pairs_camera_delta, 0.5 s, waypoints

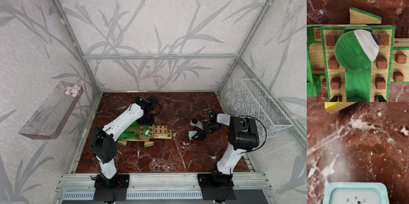R 288 236 905, -73 47 49, 25 -50 83, 63. L -45 143 810, 1 52 85, 100 3 -3, 37. Camera 886, -1 -64 -77

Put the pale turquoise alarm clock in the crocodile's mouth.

R: position x=-66 y=-6 z=+1 rotation rx=+24.2 ry=-23.2 rz=+4.6 grip=-41 | L: grip=-1
